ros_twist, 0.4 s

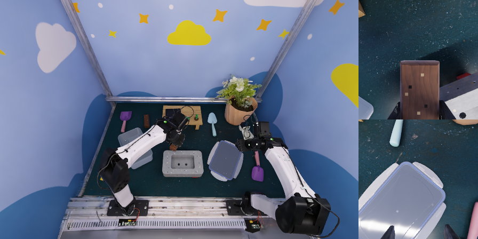R 287 -302 163, 49 8 -87, 17 -99 1, 48. L 304 61 163, 32 -16 -93, -40 -92 2, 35. Camera -121 65 880, 63 -2 -78, -1 -100 2

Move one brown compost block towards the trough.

right_twist: {linear: {x: 0.000, y: 0.000, z: 0.000}, angular: {x: 0.00, y: 0.00, z: 0.00}}
right_gripper: {position: 0.048}
left_twist: {linear: {x: 0.057, y: -0.098, z: -0.031}, angular: {x: -0.02, y: 0.00, z: -0.10}}
left_gripper: {position: 0.030}
